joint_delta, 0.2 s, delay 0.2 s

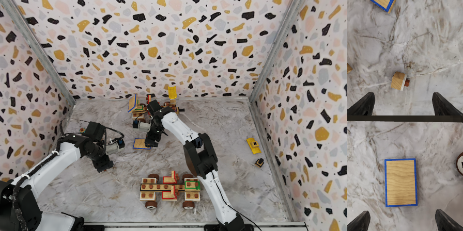R joints 33 139 125 -58 -22 -47, 421 43 70, 5 47 -88, 99 -11 0, 91. L joints -16 83 61 -53 1 46, 285 221 112, 24 -7 -97, -86 -48 -18, 77. Camera -118 -107 907, 63 2 -77, 0 -100 -3

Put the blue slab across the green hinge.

R502509505512483492501 L500500500500500500501
